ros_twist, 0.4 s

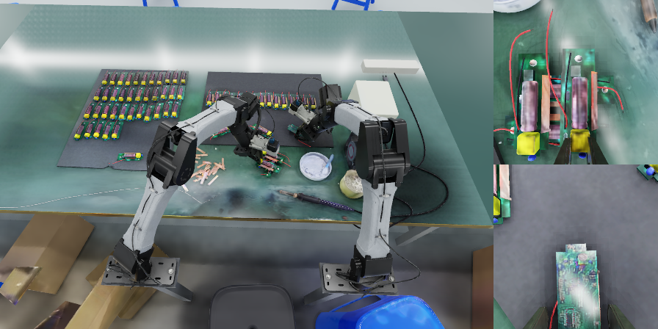R 505 -182 24, 31 40 -86, 80 -60 0, 50. L 375 -22 40, -20 -46 -86, -90 43 -2, 14. Camera -131 3 836, 52 2 -86, 3 -100 0

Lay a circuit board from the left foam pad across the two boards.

right_twist: {linear: {x: 0.002, y: 0.001, z: 0.013}, angular: {x: 0.01, y: -0.02, z: -0.01}}
right_gripper: {position: 0.019}
left_twist: {linear: {x: -0.001, y: 0.002, z: 0.010}, angular: {x: -0.01, y: -0.02, z: 0.00}}
left_gripper: {position: 0.030}
